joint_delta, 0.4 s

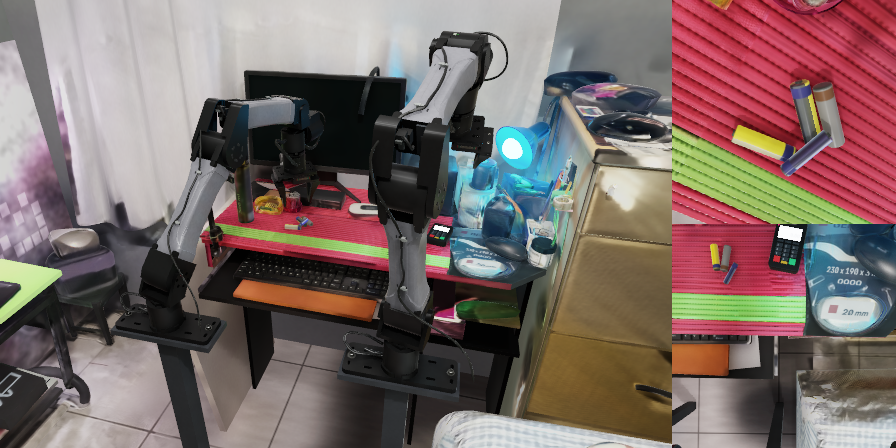R joints -13 77 98 -84 -6 -12, 275 -271 316, 46 1 -89, 1 -100 -1, 92. L joints -16 133 124 -77 0 -49, 450 108 96, 5 0 -100, 55 -84 2, 66. Camera -626 -267 669, 84 21 -50, 24 -97 0

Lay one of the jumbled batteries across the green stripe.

L493518492540511052499
